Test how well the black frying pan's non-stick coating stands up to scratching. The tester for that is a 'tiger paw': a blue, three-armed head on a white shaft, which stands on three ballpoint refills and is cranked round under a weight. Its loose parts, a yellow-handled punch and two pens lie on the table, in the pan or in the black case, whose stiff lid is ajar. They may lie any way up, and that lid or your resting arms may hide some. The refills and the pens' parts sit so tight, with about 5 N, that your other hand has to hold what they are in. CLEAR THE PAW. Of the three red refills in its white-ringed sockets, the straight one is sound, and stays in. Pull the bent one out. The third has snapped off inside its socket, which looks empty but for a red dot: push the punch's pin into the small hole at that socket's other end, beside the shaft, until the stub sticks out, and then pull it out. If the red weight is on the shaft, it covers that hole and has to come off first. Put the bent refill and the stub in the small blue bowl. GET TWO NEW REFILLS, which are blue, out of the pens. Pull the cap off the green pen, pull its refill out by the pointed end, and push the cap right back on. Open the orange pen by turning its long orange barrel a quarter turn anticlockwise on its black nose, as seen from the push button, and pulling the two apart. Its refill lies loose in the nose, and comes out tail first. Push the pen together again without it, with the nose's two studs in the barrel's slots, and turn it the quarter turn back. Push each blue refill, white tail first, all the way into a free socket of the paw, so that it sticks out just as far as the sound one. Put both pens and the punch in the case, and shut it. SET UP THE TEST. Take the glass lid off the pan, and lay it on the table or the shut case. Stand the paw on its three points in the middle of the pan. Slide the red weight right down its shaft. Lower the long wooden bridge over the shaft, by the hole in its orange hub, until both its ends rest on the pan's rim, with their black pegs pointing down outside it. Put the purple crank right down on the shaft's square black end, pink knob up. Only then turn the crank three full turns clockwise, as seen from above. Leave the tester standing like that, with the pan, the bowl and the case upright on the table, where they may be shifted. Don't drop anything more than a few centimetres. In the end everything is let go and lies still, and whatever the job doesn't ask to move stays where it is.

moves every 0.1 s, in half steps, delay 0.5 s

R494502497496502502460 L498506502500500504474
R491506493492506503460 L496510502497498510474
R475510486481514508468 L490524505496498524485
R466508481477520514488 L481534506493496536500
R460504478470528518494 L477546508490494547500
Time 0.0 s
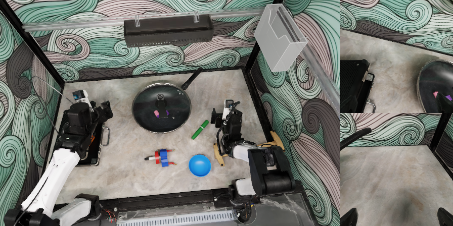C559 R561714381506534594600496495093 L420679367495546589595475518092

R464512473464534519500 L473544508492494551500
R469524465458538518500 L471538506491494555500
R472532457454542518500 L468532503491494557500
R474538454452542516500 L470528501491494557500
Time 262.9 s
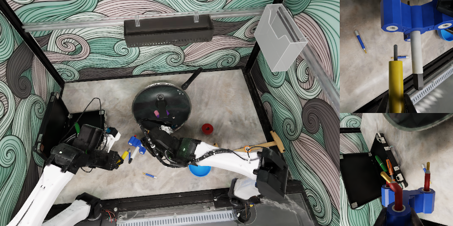C559 R468695332435562543550578463024 L447695311544588519588462470016

hold
hold
hold
L491492509500496502490
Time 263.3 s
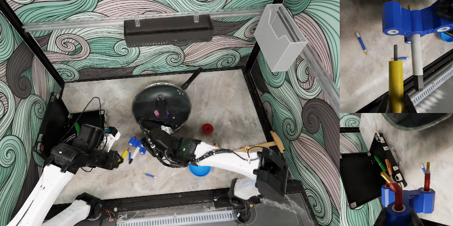C559 R468695331435563543551578463024 L447695312544588520588463470016

L482482519502492504490
L465470535503486508490
L450466546503482510490
L444468549503480514490
L439484551501480516490
L437498551501478516490
L431508554501476516490
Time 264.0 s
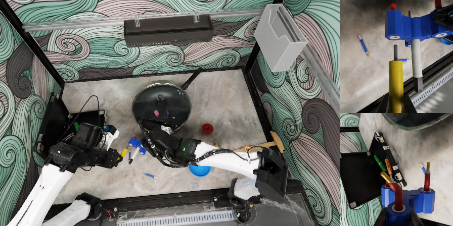C559 R468695331435563542551577463024 L444691316542587526590464474016

L453508538501484512490
L454514546503486512490
L453524552505484512490
L440534565507478515490
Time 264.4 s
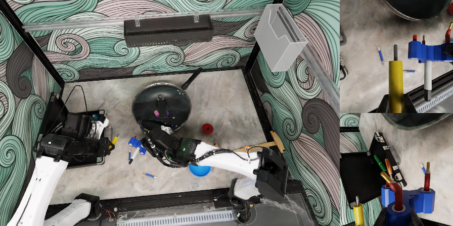C559 R468695331435563542551577463024 L435687325533589533595470487016

L453530552505484512490
L451538552503482512490
L447542556503480512490
L438548563503474512490
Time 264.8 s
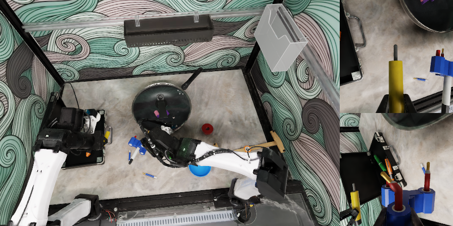C559 R468695331435563542551577463024 L429688331526590536596474495016

L450542550501480510490
L449538552503478510490
L445536555503476512490
L436542565503470514490
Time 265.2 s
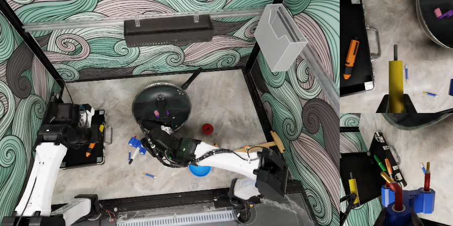C559 R468695331435563542551577463024 L421691340517589542598480504016

L448540550501476512490
L448540550503476510490
L443544551505474510490
L437556557503470512490
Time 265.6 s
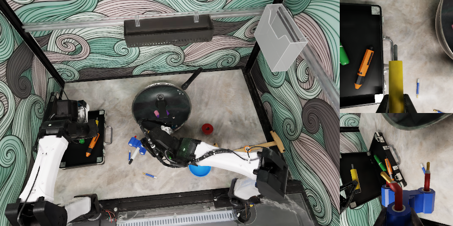C559 R468695331435563542551577463024 L413696349506589546598485515016

L450554544499476510490
L452558540501478510490
L452562540503478510490
L446576544501476510490
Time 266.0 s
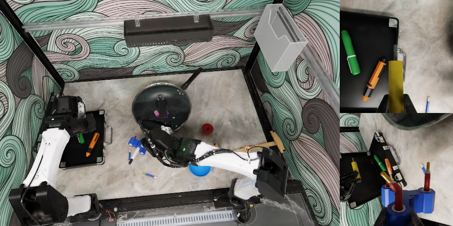C559 R468695331435563542551577463024 L406699356497588548596489525016

L457568532499480508490
L457570530501480508490
L459572531503480510490
L455584536503478510490
